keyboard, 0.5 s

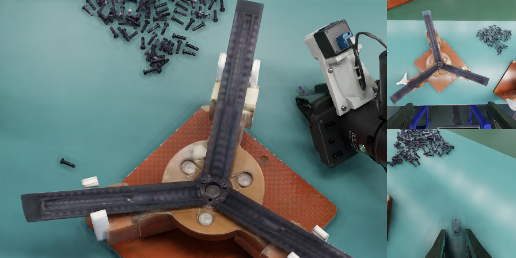R 146 823 464, -45 59 67, 84 3 54, 26. L -313 521 422, 9 88 47, 99 -2 -15, 92. Camera 836, 1 89 46, 100 -1 0

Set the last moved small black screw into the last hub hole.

R> f3
